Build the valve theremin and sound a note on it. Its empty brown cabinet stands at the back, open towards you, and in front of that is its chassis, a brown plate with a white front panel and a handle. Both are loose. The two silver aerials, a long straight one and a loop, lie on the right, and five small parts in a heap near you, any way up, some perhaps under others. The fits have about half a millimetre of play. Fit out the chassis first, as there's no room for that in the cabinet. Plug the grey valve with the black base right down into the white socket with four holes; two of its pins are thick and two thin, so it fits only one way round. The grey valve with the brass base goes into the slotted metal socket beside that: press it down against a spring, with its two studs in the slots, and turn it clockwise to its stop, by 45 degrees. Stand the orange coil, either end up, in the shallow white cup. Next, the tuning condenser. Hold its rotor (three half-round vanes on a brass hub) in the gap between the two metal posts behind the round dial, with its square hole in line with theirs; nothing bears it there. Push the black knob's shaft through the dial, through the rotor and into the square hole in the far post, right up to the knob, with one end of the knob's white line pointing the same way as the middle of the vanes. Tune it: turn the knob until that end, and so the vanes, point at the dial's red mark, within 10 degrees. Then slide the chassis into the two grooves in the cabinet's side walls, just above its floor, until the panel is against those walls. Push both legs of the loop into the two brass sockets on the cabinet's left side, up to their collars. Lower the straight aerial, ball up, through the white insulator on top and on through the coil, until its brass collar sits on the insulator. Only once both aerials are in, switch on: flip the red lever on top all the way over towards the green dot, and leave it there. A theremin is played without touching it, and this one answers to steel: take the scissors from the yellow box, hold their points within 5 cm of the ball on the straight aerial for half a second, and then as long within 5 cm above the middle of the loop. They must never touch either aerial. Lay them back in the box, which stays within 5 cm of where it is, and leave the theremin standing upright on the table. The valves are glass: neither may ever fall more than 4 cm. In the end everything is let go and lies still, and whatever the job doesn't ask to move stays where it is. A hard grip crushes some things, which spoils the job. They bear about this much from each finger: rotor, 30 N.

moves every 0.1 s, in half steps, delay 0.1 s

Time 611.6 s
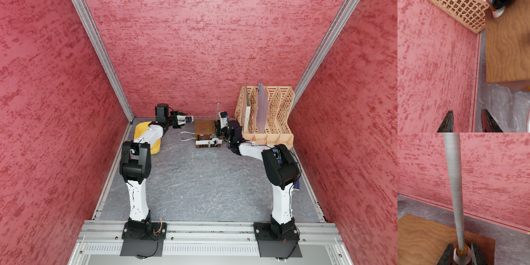C551 R530679418464521591593501536020 L478673423562541567520575436033

R559482430482534502514 L351590453417410485500
R564490413472546504514 L354592447417410485500
R529486394473546510508 L355584440418410487500
R496482384478542513500 L356578436419412486500
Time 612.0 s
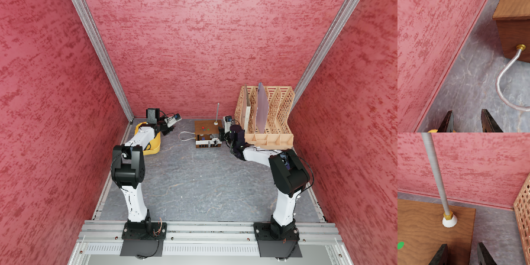C551 R538682407479533592598502522034 L456685416537564567554544428033

R472496397485534515500 L357564442424414487500
R468512413489526515500 L362550453430414488500
R479536439490522512500 L367560469434420489500
R491546459494518509500 L373586469434426489500
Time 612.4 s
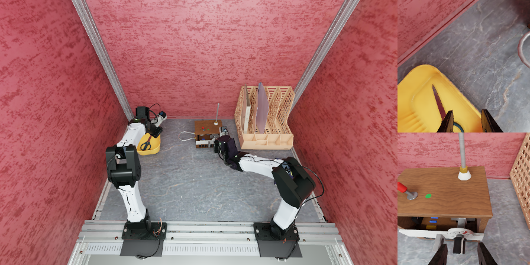C551 R531689389490546588599504510034 L435689409517582554583518447033

R496536478500514508500 L386604475441438490500
R496530489501510506500 L400602480449448492500
R494496501506508509500 L426578489464464495500
R486466509513506514500 L446558497475476499500
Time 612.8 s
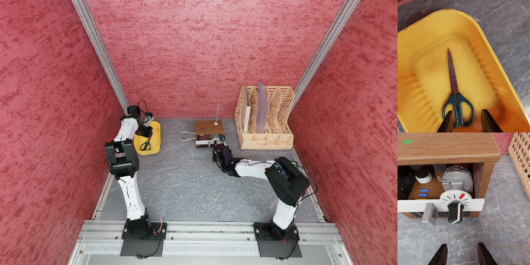C551 R532702382496554584600501504034 L418700408508593536596503473033

R487454515515504515500 L471538496484486501500
R487454517515504513500 L483528495490492502500
R487454515515502513500 L489526494490496502500
R487454515515502513500 L489526494492498502500
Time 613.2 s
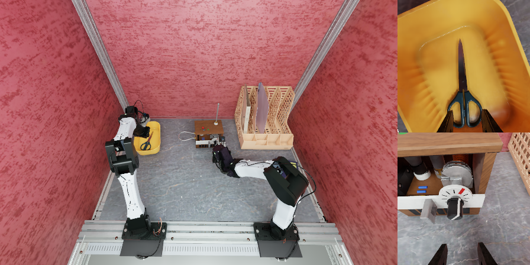C551 R532702382497555584600501503034 L415702408506594532598500480033

R487456515515502513500 L489526496492498502500
R488460513512502510500 L489526496493498504500
R490466510510500508500 L489522498493498504500
R493472508507500505500 L491516498
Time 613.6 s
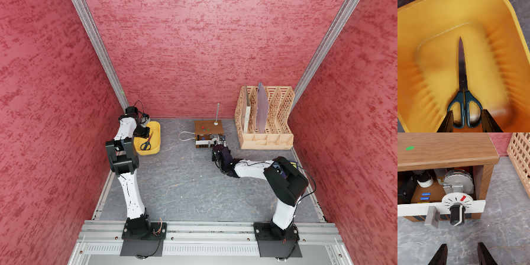C551 R531700383496551586600504502034 L414704408506595530598500480033

R495476505505500505500 L494506499
R497480505
R496482503
R498490502
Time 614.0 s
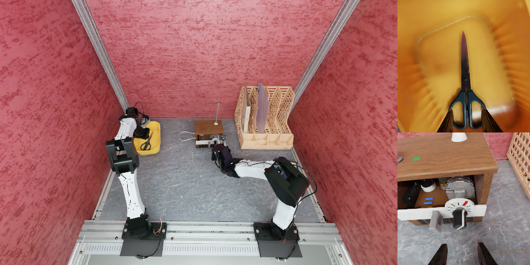C551 R531698383495549587600506502034 L413706407505596528598501481033

hold
R502504498
R502506498
R502506498
R502506498
R502506498
R502506498
R502506498
R502506498
R502506498
R499506504 L500504512506498499500
R496508511 L499510525510496500500
R497516523 L501534526508496500500
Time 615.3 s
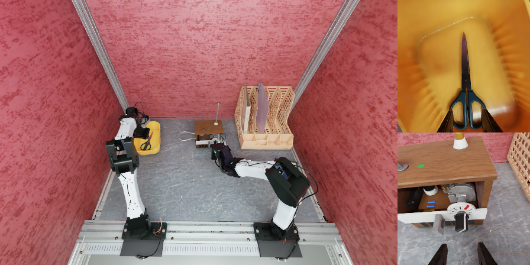C551 R530697384495548587600507502034 L413705408504596529598501481034

R495524534 L507558523504498499500
R492536539497500496500 L511578514498498498500
R496546542 L512588508493498497500
R500542537 L513574503493500497500
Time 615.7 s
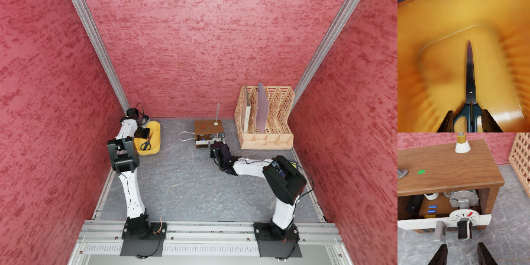C551 R529697387496548588600507501034 L412711411504595532598502483034

R499534533 L513558505
R497524525 L513540501498500498500
R496522521500498498500 L512534500
R497520515 L512528498
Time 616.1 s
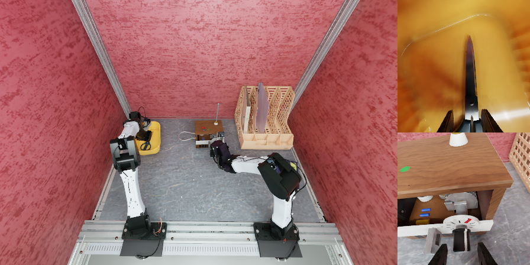C551 R529700391497548587600507500034 L413717412504595530598501483034

R497520513 L511526496
R498520511 L511526496
R498520511 L511524494
R500522510497498496492 L511526494496500499492
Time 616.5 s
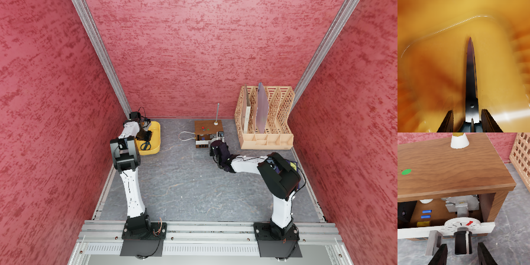C551 R529700391496548588600508500034 L413718412504595531599501483034

R502520508497498496492 L511524494496500499492
R501512504497498496483 L511522494496500499483
R498502502500498500483 L507514496496500501483
R496498501500498500486 L505510495496500499486
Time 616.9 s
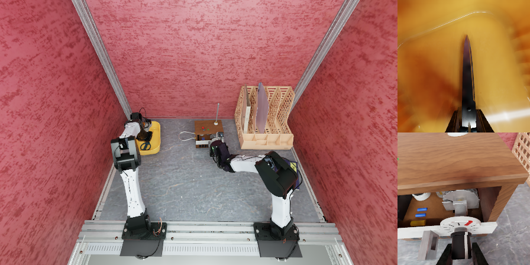C551 R529703392497549587600506500020 L414719412504595530599501483018

R498498500500500500488 L505510495496502499489
R498498500500500500492 L505510495496502499494
R498498500500500500492 L505510493496502499494
R498498500500500500492 L505510493496502499494
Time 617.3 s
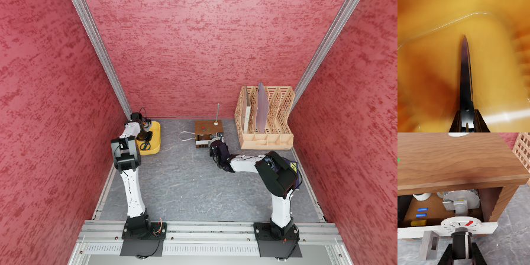C551 R529703392497549587600506501019 L414719412504595530599501483015

L503508493
L503510493
L505508495
L503508495
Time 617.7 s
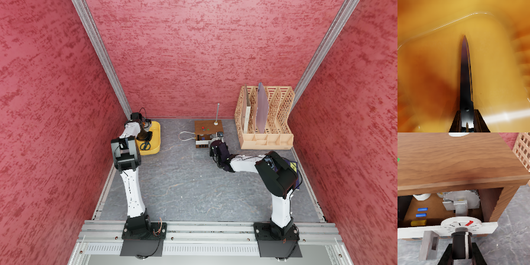C551 R529703392497549587600506501019 L414719412504595530599501483015

L503508495
L503508493
L503508495
L503508495
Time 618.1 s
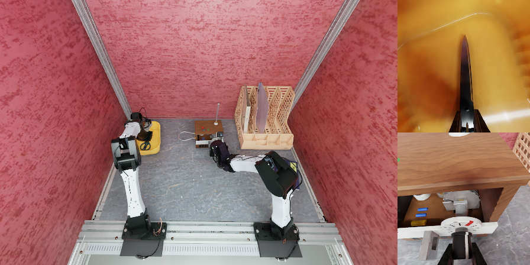C551 R529703392497550587600506501019 L414719412504595530599501483015

L503508495
L503506495
L503508495
L503506495
L503508495
L503506495
R508502500500500490490 L505504487494500499490
R516504499500502480490 L507502476489500498490
R518504498500502469490 L508488472487500497490
R518506498500504463490 L510472467485500497490
R516504501502504459490 L509450465483500495490
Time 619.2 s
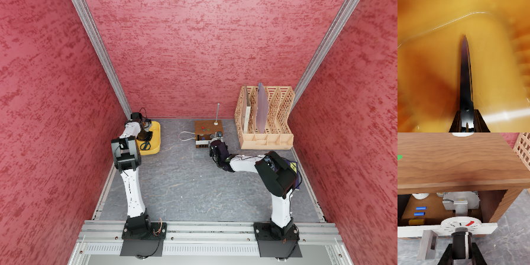C551 R529703392499549587600499501019 L414719412504596529599501483015

R513502501502504459490 L504426469487500497490
R508502500502502463490 L498402480494498499490
R502502502502500469490 L492382493
R496502503502500481490 L487366517515498503490
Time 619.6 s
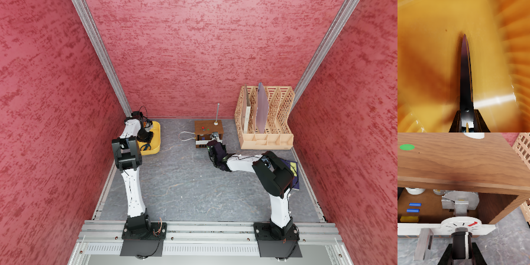C551 R529702392508548588598481501019 L417715406507598516598496482015

R493500504502500489490 L484360530521498504490
R488500502500498502490 L483380534524498505490
R486500503500496512490 L483398534524498505490
R487500505500496520490 L484426522519498504490
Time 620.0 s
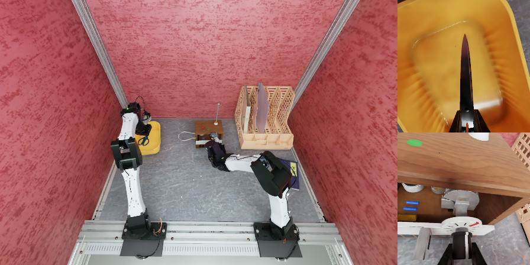C551 R529702392512546588597475500019 L416701410506598521598497482015

R487498505500496529490 L487440515515498503490
R488498502500496531490 L486446513515498503490
R494500501498496531490 L485446517517498505490
R498500500499496527490 L486442519519498504490
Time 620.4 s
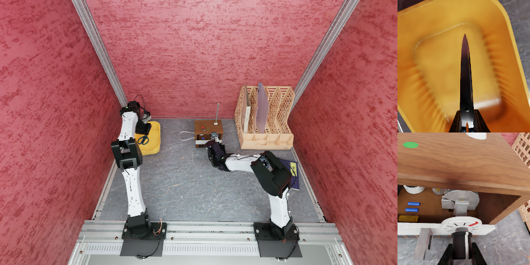C551 R529702393510547588598481499019 L416700409507598520598497482015

R502500498499496523490 L486442519519498504490
R502500498497496517490 L486442519519498504490
R502500498499496515490 L488446519519498504490
R502500498499496513490 L491450514517498503490
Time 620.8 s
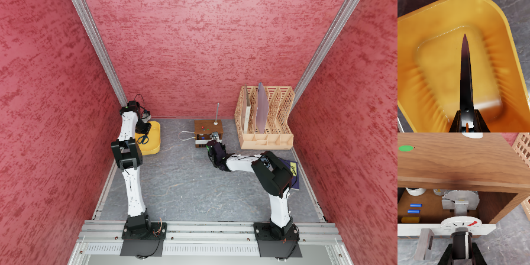C551 R529703393507547588599486499019 L416699410506597522598498482015

R502500498499496513490 L494458509513500503490
R502500498499496513490 L495472503506500501490
R502500498499496513490 L496492499
R502500498499496513490 L497508496
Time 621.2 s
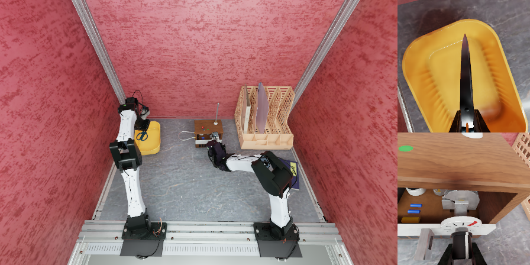C551 R529703393507547588599486499019 L415692413505595530598501482015

R502500498499496513490 L498516492
R502500498499496513490 L501516494
R502500498499496513490 L503516493
R502500498499496513490 L503516495
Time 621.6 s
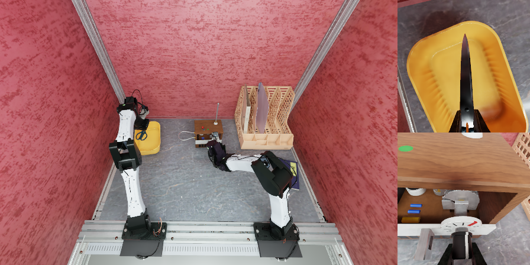C551 R529703393507547588599486499019 L415691412505595530598501482015

R502500498499496513490 L502514500
R502500498499496513490 L500514500
R502500498499496513490 L500512500
R502500498499496513490 L500512502
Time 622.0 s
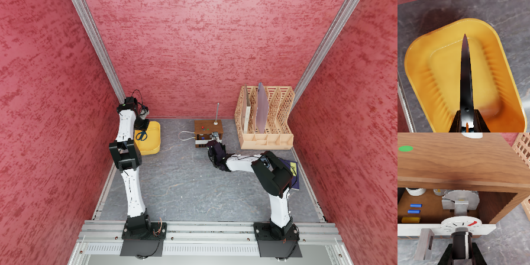C551 R529703393507547588599486499019 L415692412505596529598500482015

R502500498499496513490 L500512502
R502500498499496513490 L500510502
R502500498499496513490 L500504502
R502500498499496513490
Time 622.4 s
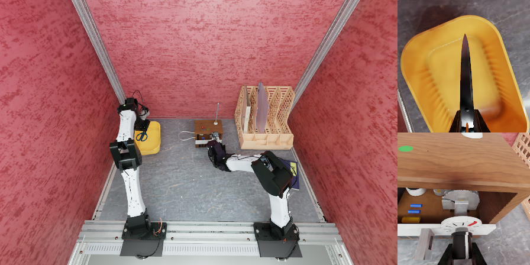C551 R529703393507547588599486499019 L415693412505596528598500482015

R502500498499496513490
R502500498499496513490
R502500498497498507490
R500502500498498502490
R500502500498498502519
R500502500498498502519
R502502500498498502514
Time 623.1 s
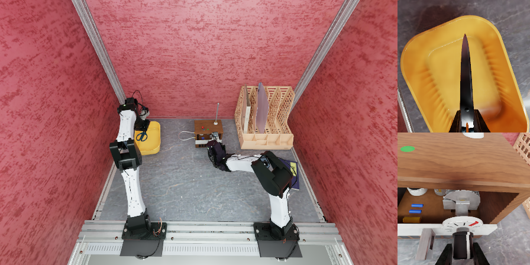C551 R528703393506547588599487500030 L415693412505596528598500482015

R505504497
R507506496
R507504496
R507504496
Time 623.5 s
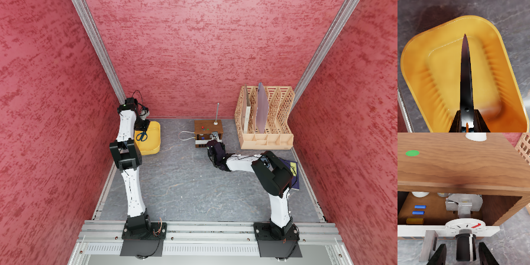C551 R528702393505547588599488501037 L415693412505596528598500482015

R507504496
R505504495
R505504495
R508504488497504496500
R512504481495506495500
R515498464492504491500
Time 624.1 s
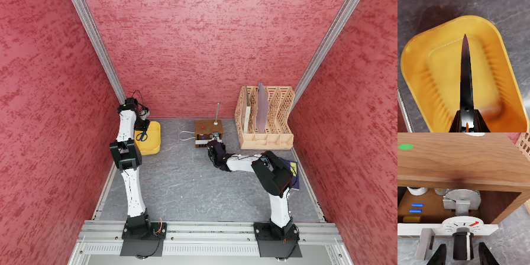C551 R529703393505548587599487501037 L415693412505596528598500482015

R520490447489504488500
R516460441487504488500
R506434442488502490500
R494406462489502494500
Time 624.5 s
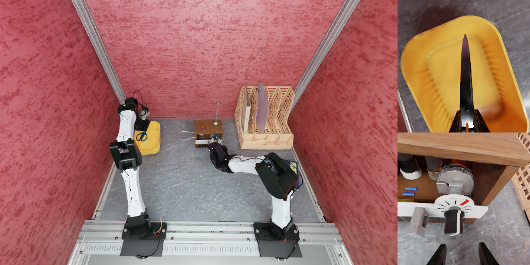C551 R531703387508554584598482502037 L415693412505596528598500482015

R485388485489502496500
R468376515490504502500
R459380527489502504500
R449398539485502507500
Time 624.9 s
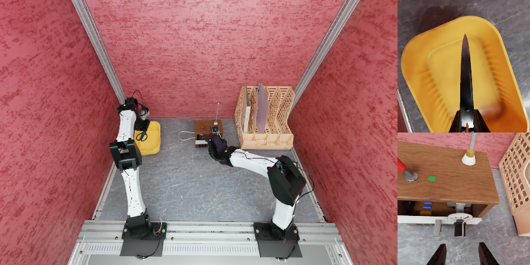C551 R527685387508556583599484502037 L415693412505596528598500482015

R443428549483502508500
R438468556483500508492
R440488557486500509492
R452514553489502506493
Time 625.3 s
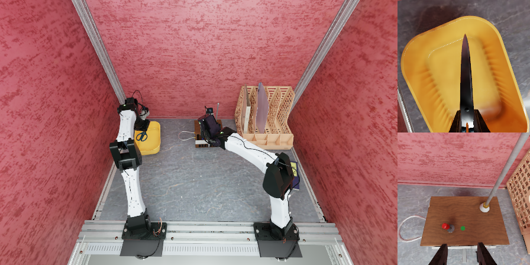C551 R515666398501556583600494502032 L415693412505596528598500482015

R459526547491502508500
R475548528490502502500
R485558517489502498500
R493546508491502496500
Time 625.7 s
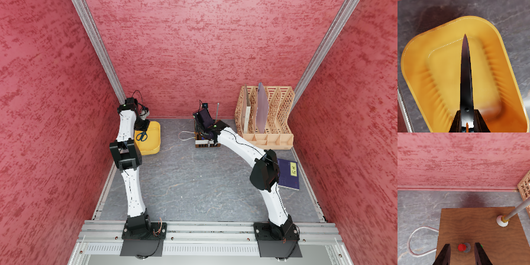C551 R509668405500558582600498502027 L415693412505596528598500482015

R495526505
R497510505
R497502505
R497504505
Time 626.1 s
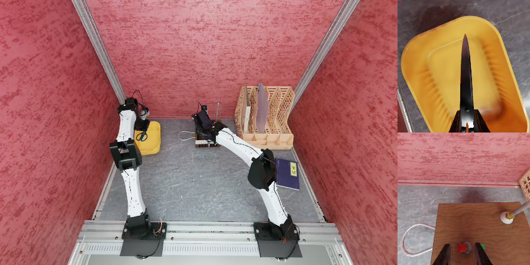C551 R509672406501560580600497501027 L415693412505596528598500482015

R497506505
R498510502
R500512500
R500510500
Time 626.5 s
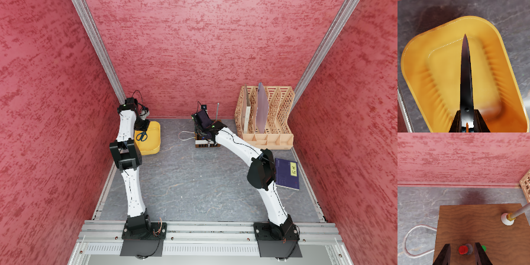C551 R508671406501560580600497501027 L415693412505596528598500482015

hold
hold
R500496500
R500496500
